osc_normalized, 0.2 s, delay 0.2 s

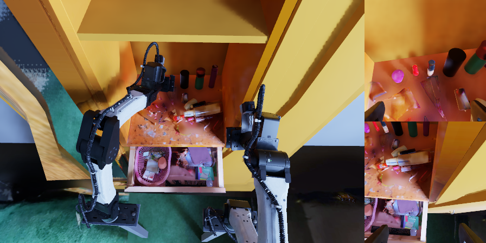R 245 -220 276, 74 10 -67, 13 -99 0, 75. L 550 82 195, 86 -10 -50, -12 -99 0, 93. Camera -127 -37 895, 54 2 -84, 5 -100 2

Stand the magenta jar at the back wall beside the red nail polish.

[0.000, 0.000, 0.000, 0.000, 0.000, 0.000, -0.60, 0.005, 0.002, -0.003, -0.001, 0.009, 0.000, -1.00]
